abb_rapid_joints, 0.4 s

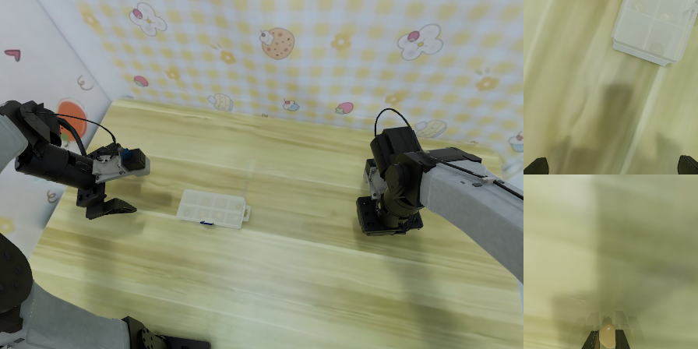R joints 13 100 59 -51 0 3, 276 -168 20, -3 -1 -100, 17 -99 0, 13. L joints 33 107 76 -67 24 108, 293 337 73, 11 -41 -91, -96 -28 1, 91. Camera 101 11 615, 41 10 -91, 11 -99 -6
T_ROB_R: MoveAbsJ [12.9,100.3,59.0,-50.5,0.1,3.0], vmax, fine, tool0;
T_ROB_R: g_MoveTo 12.6;
T_ROB_L: MoveAbsJ [32.7,106.8,75.9,-67.3,23.7,108.1], vmax, fine, tool0;
T_ROB_L: g_MoveTo 91.1;

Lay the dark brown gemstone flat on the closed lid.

T_ROB_R: MoveAbsJ [22.8,100.0,71.4,-61.7,0.1,13.1], vmax, fine, tool0;
T_ROB_R: g_MoveTo 0.0;
T_ROB_L: g_MoveTo 92.2;
